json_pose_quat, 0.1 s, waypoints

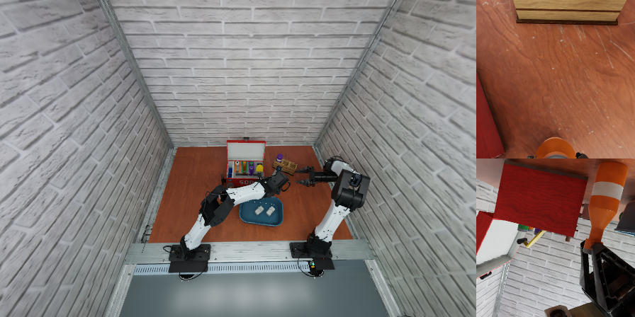R 352 -291 148, 23 92 -32, -96 16 -22, 59. L 334 -157 108, 62 -33 -71, -47 -88 0, 23. Camera -124 69 906, 63 -1 -77, -2 -100 0
{"right": {"position": [0.352, -0.291, 0.148], "rotation": [0.496, -0.574, 0.577, 0.302], "gripper": 0.059}, "left": {"position": [0.334, -0.157, 0.108], "rotation": [0.092, 0.897, -0.222, 0.371], "gripper": 0.023}}

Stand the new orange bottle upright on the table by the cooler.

{"right": {"position": [0.353, -0.291, 0.147], "rotation": [0.496, -0.579, 0.571, 0.304], "gripper": 0.060}, "left": {"position": [0.334, -0.158, 0.108], "rotation": [0.090, 0.899, -0.219, 0.369], "gripper": 0.056}}
